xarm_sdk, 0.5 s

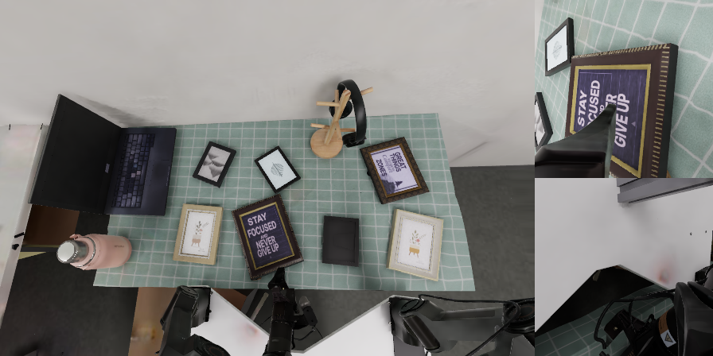R -121 -22 187, -15 63 -76, 4 78 63, 0. L 62 26 60, 76 -6 -64, -63 -27 -73, 96. Camera 153 8 893, 27 10 -96, 4 -100 -9
right.set_servo_cartesian([-120.5, -21.6, 186.8, 140.6, -8.1, -176.1])
right.set_gripper_position(0)
left.set_servo_cartesian([61.9, 25.5, 60.0, -131.5, -14.3, -82.1])
left.set_gripper_position(817)

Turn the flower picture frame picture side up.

right.set_servo_cartesian([-120.6, -21.6, 186.8, 140.6, -8.2, -176.1])
left.set_servo_cartesian([66.0, 25.9, 80.1, -127.8, -12.7, -84.6])
left.set_gripper_position(826)
